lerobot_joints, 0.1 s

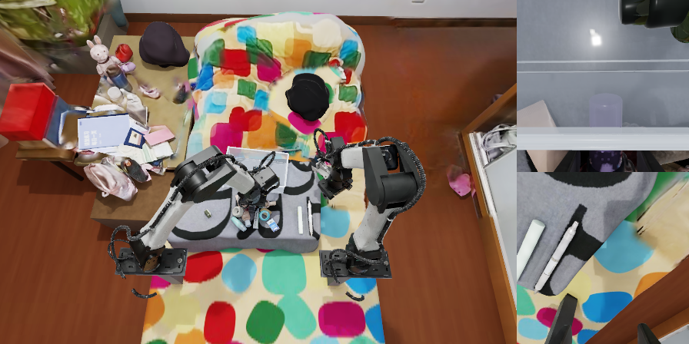R joints 9 104 46 -33 0 -26, 257 -271 133, -1 0 -100, 57 -82 0, 46. L joints -52 139 71 -13 -9 -44, 267 7 28, 21 -3 -98, -13 -99 0, 40. Camera -188 -24 1132, 47 1 -88, 1 -100 -1
{"right_j1.pos": 8.9, "right_j2.pos": 103.6, "right_j3.pos": 45.6, "right_j4.pos": -32.6, "right_j5.pos": 0.3, "right_j6.pos": -25.9, "right_grip.pos": 49, "left_j1.pos": -52.2, "left_j2.pos": 138.7, "left_j3.pos": 70.9, "left_j4.pos": -13.4, "left_j5.pos": -8.9, "left_j6.pos": -44.3, "left_grip.pos": 42}

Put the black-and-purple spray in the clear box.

{"right_j1.pos": 8.9, "right_j2.pos": 103.6, "right_j3.pos": 45.6, "right_j4.pos": -32.6, "right_j5.pos": 0.3, "right_j6.pos": -25.9, "right_grip.pos": 49, "left_j1.pos": -52.2, "left_j2.pos": 138.7, "left_j3.pos": 70.9, "left_j4.pos": -13.4, "left_j5.pos": -8.9, "left_j6.pos": -44.3, "left_grip.pos": 37}
